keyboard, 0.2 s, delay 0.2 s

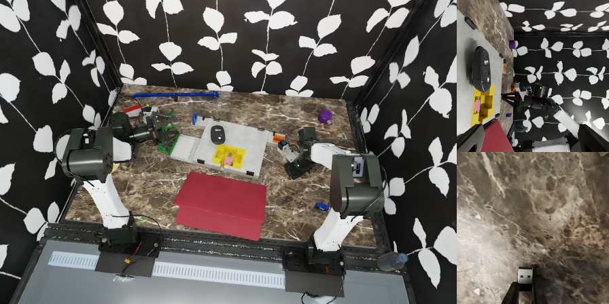R 261 892 479, -14 97 19, 83 1 56, 12. L -188 742 586, 94 1 33, 1 -100 2, 84. Camera 909, 1 84 54, 100 -2 0

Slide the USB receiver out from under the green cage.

R> x12
